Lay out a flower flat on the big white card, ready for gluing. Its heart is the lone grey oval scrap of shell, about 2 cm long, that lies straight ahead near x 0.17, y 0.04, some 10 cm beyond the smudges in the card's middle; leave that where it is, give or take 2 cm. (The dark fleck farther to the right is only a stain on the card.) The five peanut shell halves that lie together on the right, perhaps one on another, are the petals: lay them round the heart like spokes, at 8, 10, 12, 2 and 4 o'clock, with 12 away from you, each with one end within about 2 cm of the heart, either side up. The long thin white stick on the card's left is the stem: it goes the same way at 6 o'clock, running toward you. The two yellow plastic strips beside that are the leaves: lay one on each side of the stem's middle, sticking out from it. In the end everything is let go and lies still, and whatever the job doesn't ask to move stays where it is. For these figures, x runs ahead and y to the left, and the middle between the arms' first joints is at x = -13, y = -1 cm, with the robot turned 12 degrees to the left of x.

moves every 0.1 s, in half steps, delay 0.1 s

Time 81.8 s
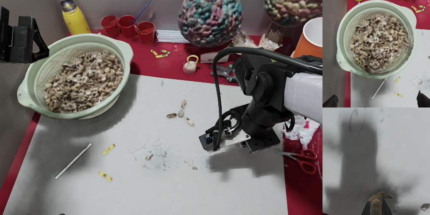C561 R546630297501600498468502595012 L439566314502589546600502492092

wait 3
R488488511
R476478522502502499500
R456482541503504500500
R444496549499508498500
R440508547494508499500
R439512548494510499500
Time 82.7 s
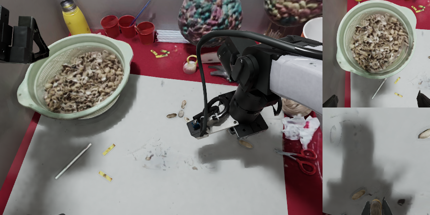C561 R539625305500600501468499595012 L439566314502589546600502492092

R438514551496510498500
R439516548496510498500
R439522548496508498500
R442524546496508498500
R448524541496508498500
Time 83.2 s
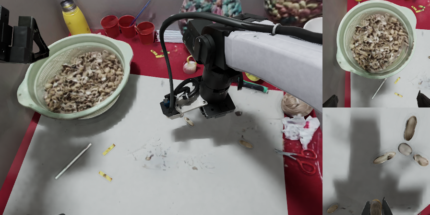C561 R524626317500600501471499596012 L439566314502589546600502492092

R465522527496508498500
R473528521496508498500
R480534517496506498500
R482538513494506499500
R489540505496504498500
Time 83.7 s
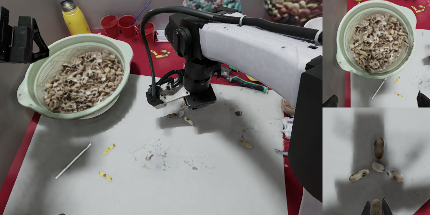C561 R518628322500600500474500597012 L439566314502589546600502492092

R494536502
R497536502
R500542497
R503546493493502497500
R505550489492502496500
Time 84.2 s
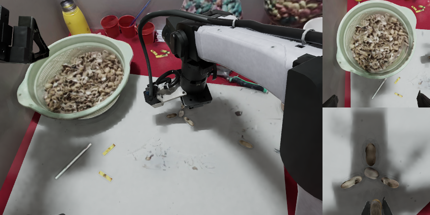C561 R516630324500600502476498597012 L439566314502589546600502492092

R505548487490502497500
R505542487492500496500
R505536487492500496500
R505534487492500496500
R505534487492500496500
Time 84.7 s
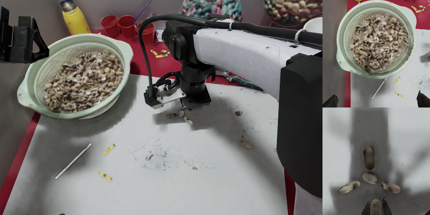C561 R516632324500600501476499597012 L439566314502589546600502492092

R505534487492500496500
R505528489493500497500
R503514493
R500504497
hold
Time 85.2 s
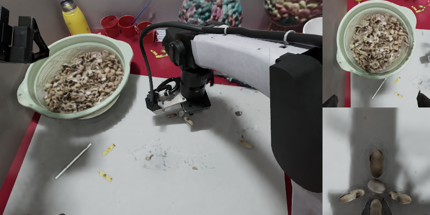C561 R517637322501600498476502597012 L439566314502589546600502492092

hold
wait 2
R498500501500500500514 L500516493500510500460
R498500501500500500511 L500532486498518501460
R498486504504500502505 L501556474498524501460
R496474505507500503500 L500566468500526500467
